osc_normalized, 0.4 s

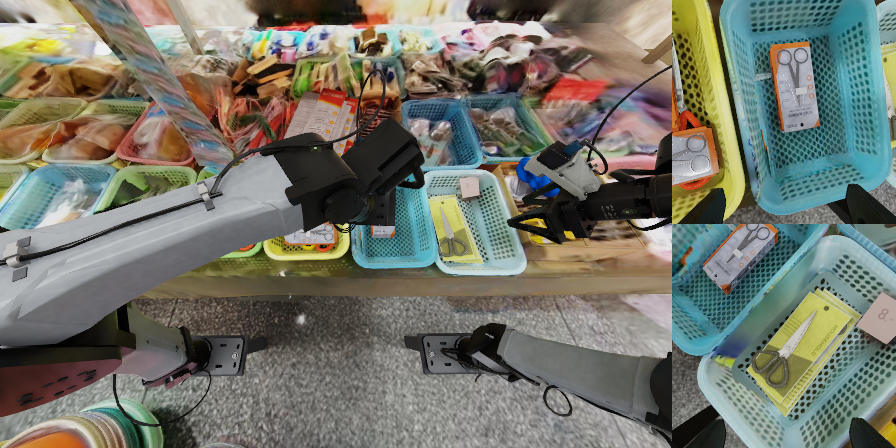R 259 -385 230, 37 37 -85, 70 -72 -1, 75. L 278 -73 213, 44 -28 -85, -17 -96 23, 76. Camera 54 -11 575, 46 0 -89, -1 -100 -1

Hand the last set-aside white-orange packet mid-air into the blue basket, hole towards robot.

done
